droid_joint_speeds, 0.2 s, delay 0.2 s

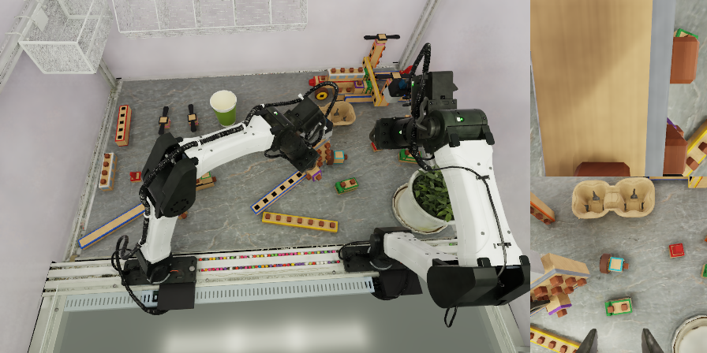R joints -1 58 71 -69 -8 0, 243 -285 260, 54 13 -83, 7 -99 -12, 33. L joints -56 117 101 -49 6 -2, 259 -121 128, 13 -41 -90, -84 -54 12, 43. Camera -163 7 844, 47 -1 -88, -6 -100 -2

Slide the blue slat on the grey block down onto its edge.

[0.37, -0.32, -0.56, 0.54, -0.27, 0.15, 0.64, 0.00, -0.10, -0.24, 0.31, -0.04, -0.55, 1.00]
